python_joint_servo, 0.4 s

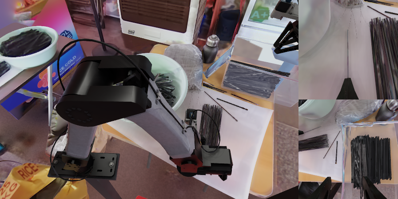R joints 17 100 97 -72 -30 -43, 333 -214 221, 8 54 -84, 90 -40 -18, 50. L joints -93 112 53 -23 -51 -82, 115 73 14, 78 -12 -62, -14 -99 2, 2. Camera -185 172 574, 63 5 -78, 5 -100 -3
right.servo_j([0.291, 1.747, 1.691, -1.251, -0.521, -0.744])
right.gripper.move(0.050)
left.servo_j([-1.621, 1.960, 0.926, -0.407, -0.896, -1.434])
left.gripper.move(0.002)

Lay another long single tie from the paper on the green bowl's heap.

left.servo_j([-1.616, 1.937, 1.085, -0.599, -0.865, -1.432])
left.gripper.move(0.000)
